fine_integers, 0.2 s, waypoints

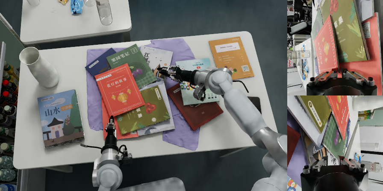R 674 -183 56, 55 70 -46, 29 36 89, 26. L 503 74 35, 87 -12 -48, -48 6 -88, 10. Camera 185 -4 1133, 33 -7 -94, -20 -98 0
67429,-18287,5565,7985,22907,13936,2564,50285,7357,3488,-14795,16961,-10063,988

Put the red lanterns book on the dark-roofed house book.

67432,-18301,5566,7977,22913,13943,2628,50284,7435,3438,-14777,16953,-10070,0
